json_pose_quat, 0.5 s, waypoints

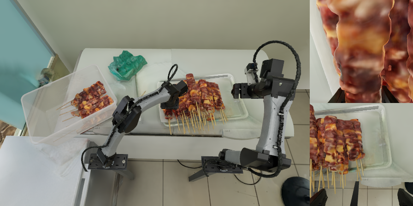R 272 -350 306, 47 -1 -88, 2 -100 2, 93. L 316 -25 57, 18 -2 -98, -4 -100 1, 47. Camera -151 34 973, 47 3 -88, 3 -100 -2
{"right": {"position": [0.272, -0.350, 0.306], "rotation": [0.007, 0.970, 0.014, 0.242], "gripper": 0.093}, "left": {"position": [0.316, -0.025, 0.057], "rotation": [0.008, 0.996, -0.018, 0.089], "gripper": 0.047}}

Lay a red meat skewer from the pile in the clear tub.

{"left": {"position": [0.314, 0.004, 0.137], "rotation": [-0.003, 0.997, -0.016, 0.081], "gripper": 0.043}}
